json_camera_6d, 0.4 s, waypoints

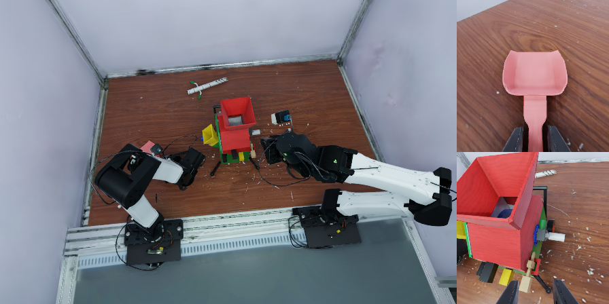R 123 -37 811, -41 -40 82, 91 -23 34, 28. L -262 38 1021, -65 -27 71, 66 -66 36, 20. Camera 936, -2 -46 -89
{"right": {"position": [0.123, -0.037, 0.811], "rotation": [-0.055, -0.886, -0.460, 0.911, -0.234, 0.341], "gripper": 0.028}, "left": {"position": [-0.262, 0.038, 1.021], "rotation": [-0.368, -0.703, -0.609, 0.663, -0.658, 0.358], "gripper": 0.020}}

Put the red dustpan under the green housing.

{"right": {"position": [0.123, -0.037, 0.811], "rotation": [-0.056, -0.886, -0.460, 0.911, -0.234, 0.341], "gripper": 0.028}, "left": {"position": [-0.257, 0.008, 0.955], "rotation": [-0.182, -0.807, -0.563, 0.936, -0.318, 0.153], "gripper": 0.000}}
